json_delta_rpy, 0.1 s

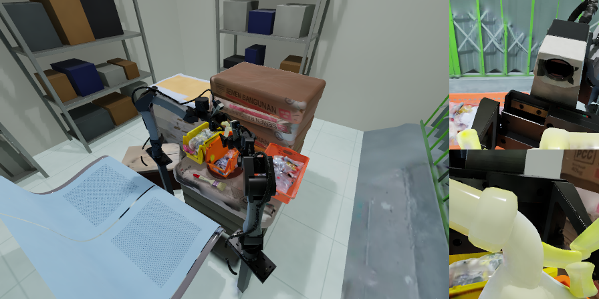R 266 22 256, 22 98 3, 97 -22 7, 92. L 264 26 293, 11 -99 2, -99 -11 6, 75. Camera -290 -566 841, 50 56 -66, 74 -67 0

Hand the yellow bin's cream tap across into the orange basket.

{"right": {"position": {"x": -0.3, "y": 0.2, "z": 2.2}, "grip": 1.00}, "left": {"grip": 0.36}}
